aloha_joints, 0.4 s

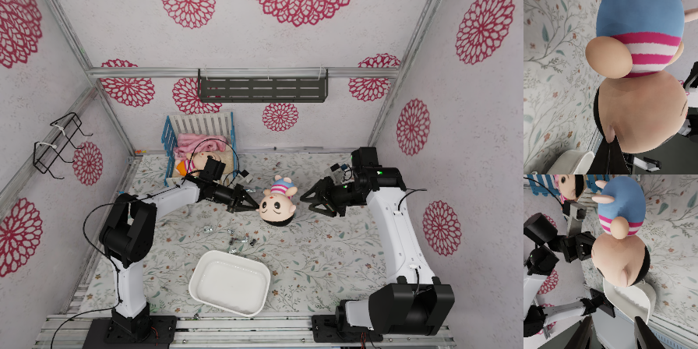R joints -2 79 83 -75 -46 24, 273 -193 281, 25 71 -65, -19 -63 -76, 40. L joints -26 117 82 -20 69 -32, 333 -37 165, -23 -92 -30, -16 -27 95, 2. Camera -129 -67 889, 64 1 -77, 0 -100 -2
[-0.450, 2.039, 1.428, -0.357, 1.206, -0.561, 0.02, -0.037, 1.387, 1.445, -1.310, -0.802, 0.420, 0.44]

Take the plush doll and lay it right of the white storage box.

[-0.447, 2.040, 1.435, -0.360, 1.241, -0.559, 0.00, -0.037, 1.387, 1.445, -1.310, -0.802, 0.420, 0.43]
